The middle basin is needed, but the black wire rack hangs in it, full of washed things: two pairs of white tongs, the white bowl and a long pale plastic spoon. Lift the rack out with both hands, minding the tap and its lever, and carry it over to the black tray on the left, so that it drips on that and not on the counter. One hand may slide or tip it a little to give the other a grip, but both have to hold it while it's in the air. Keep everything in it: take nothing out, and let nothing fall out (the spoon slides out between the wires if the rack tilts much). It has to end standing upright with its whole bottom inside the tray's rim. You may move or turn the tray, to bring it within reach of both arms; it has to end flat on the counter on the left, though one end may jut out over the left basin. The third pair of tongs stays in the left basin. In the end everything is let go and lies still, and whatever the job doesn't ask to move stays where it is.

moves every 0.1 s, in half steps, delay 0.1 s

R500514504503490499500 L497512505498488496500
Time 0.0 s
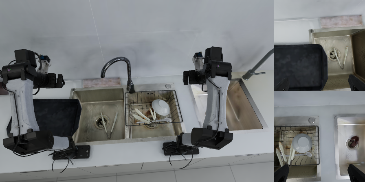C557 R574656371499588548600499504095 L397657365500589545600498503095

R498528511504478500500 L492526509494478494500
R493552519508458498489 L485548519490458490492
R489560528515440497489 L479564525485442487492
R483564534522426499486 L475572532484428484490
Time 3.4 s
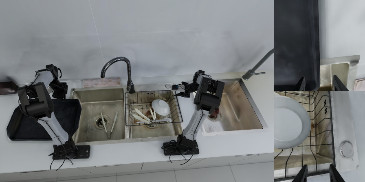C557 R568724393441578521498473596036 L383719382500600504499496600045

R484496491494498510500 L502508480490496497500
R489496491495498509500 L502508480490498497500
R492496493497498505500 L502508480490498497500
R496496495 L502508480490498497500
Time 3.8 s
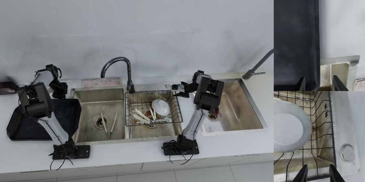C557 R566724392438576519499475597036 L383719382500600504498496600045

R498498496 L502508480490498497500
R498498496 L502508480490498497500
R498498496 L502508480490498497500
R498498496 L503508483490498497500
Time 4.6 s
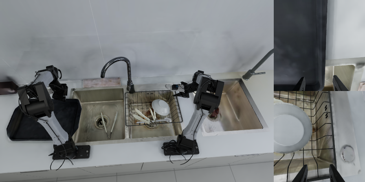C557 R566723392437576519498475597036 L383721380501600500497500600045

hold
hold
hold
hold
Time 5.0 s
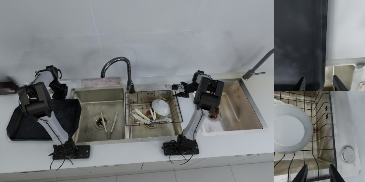C557 R566723392437575518498475597036 L383721379501600500497500600045

hold
L501510498
L500520500
L500534504
L498540511
L496542514
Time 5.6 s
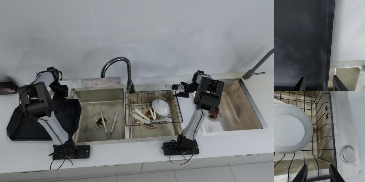C557 R566723392437575518498475597036 L384724378502600498497502600045

L498536515
L497524517
L497516517
L495510516504500500460
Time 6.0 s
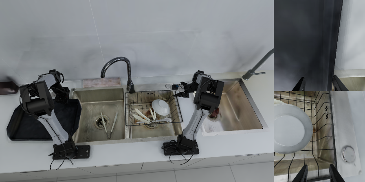C557 R566723392437575518498475597036 L384729378502600498497502600045

L497506512503500502460
L498504511503502502476
L499502506502500501494
L499502502500500500495
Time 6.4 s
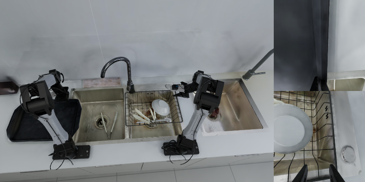C557 R566723392437575518498475597036 L383729380501600500497500600005

L502502501500500500495
L503492502
L503482502
L527480509500510500495
L550480513500518500495
L575480518500526500495
L589480521500532500495
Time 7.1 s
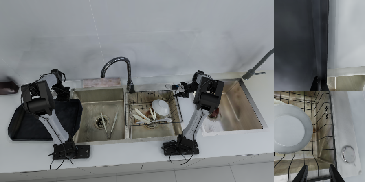C557 R566723392437575518498475597036 L387729380501600499501501600005

L577480519500528500495
L572480516502528501495
L563480515501528503495
L559480513501528503495
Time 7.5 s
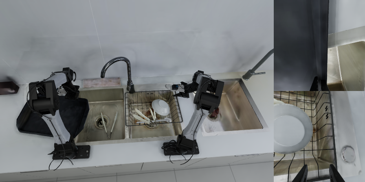C557 R566723392437575518498475597036 L401729383502600499516501599006

L546480513501524503495
L535484511501520503495
L526488510500518504495
L522490510501516505495
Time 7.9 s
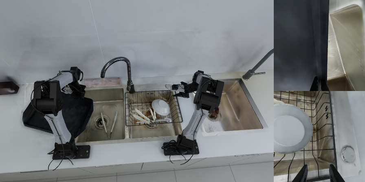C557 R566723392437575518498475597036 L409729384503600499526500597006

L522490510500516504495
L520490509500516504495
L513490510502514504495
L509494508501512503495
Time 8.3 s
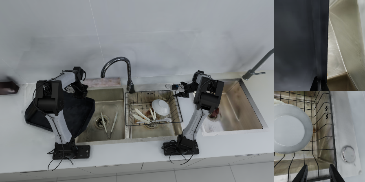C557 R566723392437575518498475597036 L413729384503600499531500595006

L510498506501512503495
L514502508502514504495
L514502508501512503495
L509502508501512503539
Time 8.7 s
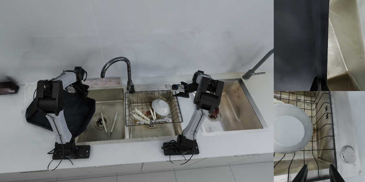C557 R566723392437575518498475597036 L414729384502600498533501594005

L505500507501508503539
L504498509502508504526
L502498508503506502500
L501498510503506502500
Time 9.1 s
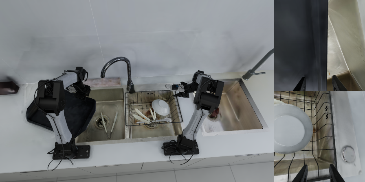C557 R566723392437575518498475597036 L415730384502600498534501594043

L501498510503506502500
L499498509503506502500
L499498509503506502500
L499498509503506502500
L501498510503504502500
L499498509
L499498509
L499498509
L499498509
L499498509
L499498509
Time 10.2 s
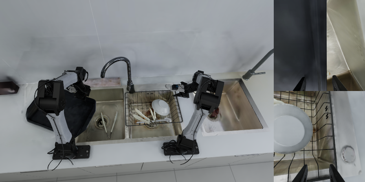C557 R566723392437575518498475597036 L415730384502600498535501594043

L502498508
L500498507
L501498505
L500498504
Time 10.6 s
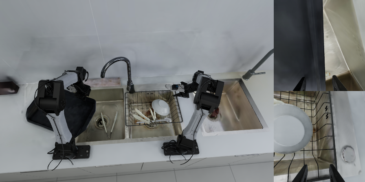C557 R566723392437575518498475597036 L415730385501600499536501593043

L500498504
L500498504
L500498504
L500498504
L500498504
L500498504
L500498504
L500498504
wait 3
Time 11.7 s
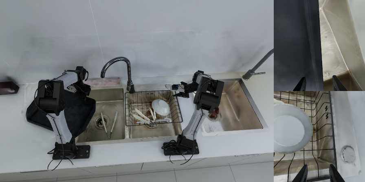C557 R566723392437575518498475597036 L415729385501600500537500593043

hold
L501478494497502501500
L504454486
L514426455497516501500
L525406420500526500500
L532412401500536500505
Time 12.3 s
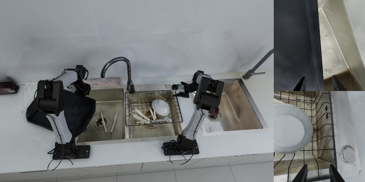C557 R566723392437575518498475597036 L416725384501600499540500592043

L532434392498538499505
L527466400493536500500
L527486400492536502500
L529488401495538501500
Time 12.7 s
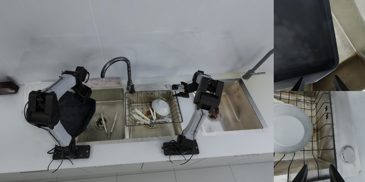C557 R566723392437575518498475597036 L421714371501600501556499583048

L526486411497534501500
L530486416500534500500
L536490417500536500500
L533496422498534499500
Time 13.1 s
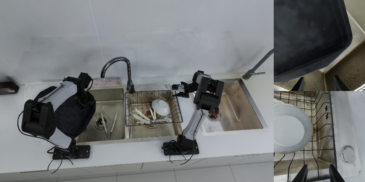C557 R566723392437575518498475597036 L427713358500600500571500570048

L541496429498532499506
L550498434498532499506
L551500435497530501500
L559500442497528501500
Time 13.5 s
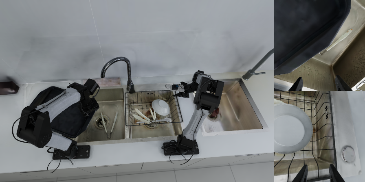C557 R566723392437575518498475597036 L436712349500600500584500554053

L563500451497524501500
L571500458498522499500
L577502470498520499500
L582502485500516500500
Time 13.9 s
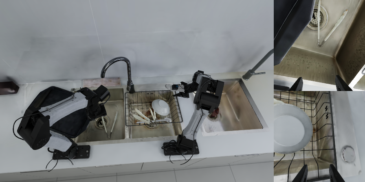C557 R566723392437575518498475597036 L447713341500600499593501537053

L586502494501514498500
L560500500501508498500
L558500503502506497500
L565500507501506498500
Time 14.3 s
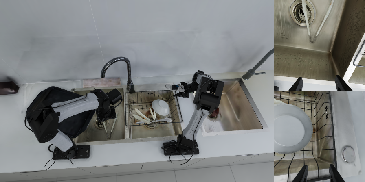C557 R566723392437575518498475597036 L460714340499600498596501526053

L583502508501510498500
L563502504501508498500
L558504503501506498500
L561506503501506498500
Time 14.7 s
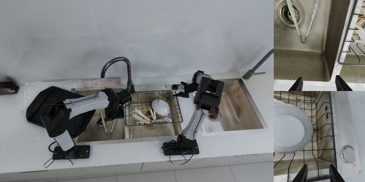C557 R566723392437575518498475597036 L471714341499600499598501519053

L579508506500510500500
L557508501498506499500
L556510500498506499500
L556514500497506501500
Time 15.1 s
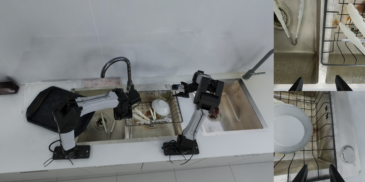C557 R566723392437575518498475597036 L483716342500600500599500513053

L568516502497506501500
L556516495497506501500
L540516491
L528514491496500502500
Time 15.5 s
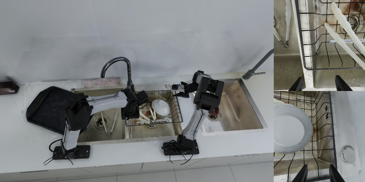C557 R566723392437575518498475597036 L493719344500600500600500508053

L526514494
L523516492496500502500
L517512491
L511508493
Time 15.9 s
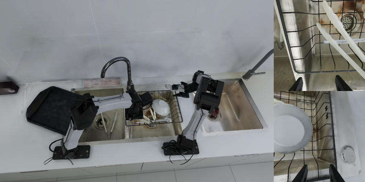C557 R566723392437575518498475597036 L498722344500600500600500507053

L509508492
L509510492
L509512492
L509512492
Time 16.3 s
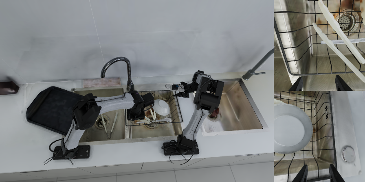C557 R566723392437575518498475597036 L501723344500600500600500506053

L507508492
L504504493
L501500494
L501500494
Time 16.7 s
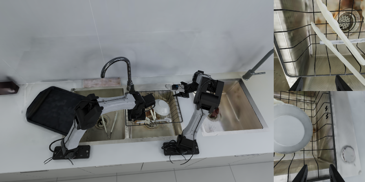C557 R566723392437575518498475597036 L501724343499600499600501506053

L500500496
L500500496
L500500496
L499502495
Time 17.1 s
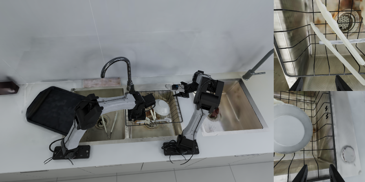C557 R566723392437575518498475597036 L502724343500600500600500507053

L499502495
L499502495
L499502495
L499502495
L499500495
L500510493
L501518494
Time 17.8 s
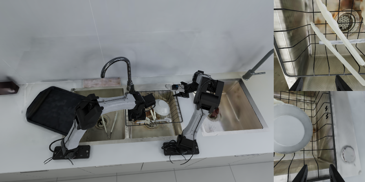C557 R566723392437575518498475597036 L502724343500600499600500507053

L504534493
L506544494
L501540494500498500500
L499538495
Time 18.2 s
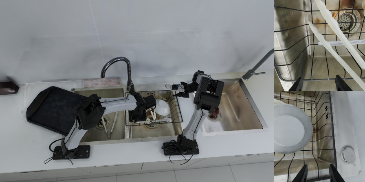C557 R566723392437575518498475597036 L503728343499600499600501507053

L499534497
L500532500
L497532498
L495530497
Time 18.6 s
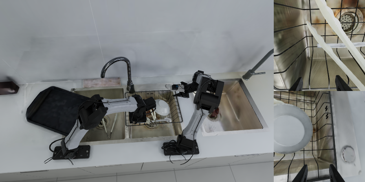C557 R566723392437575518498475597036 L503732343500600499600500508053

L495528497
L497526498
L495524497
L495522497
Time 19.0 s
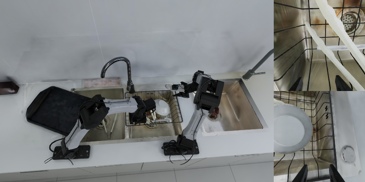C557 R566723392437575518498475597036 L503735343500600499600500508053

L493518496
L493514496
L491512495
L491512495
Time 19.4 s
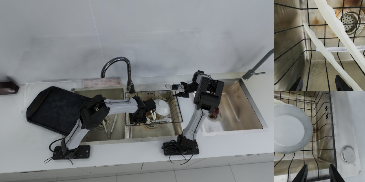C557 R566723392437575518498475597036 L504736343500600500600500508053

L493510496
L497506498
L495506497
L495506497
L495506497
L494506499
L495506497
L495506497
L494506499
L494506499
L495506497
L495506497499500502460
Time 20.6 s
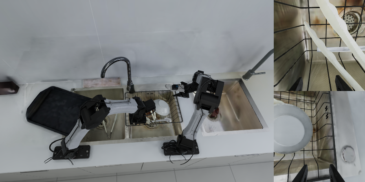C557 R566723392437575518498475597036 L503737342500600499600500508053

L495506497499500502460
L494506499499500502465
L494506499499500502465
L495506497499500502465
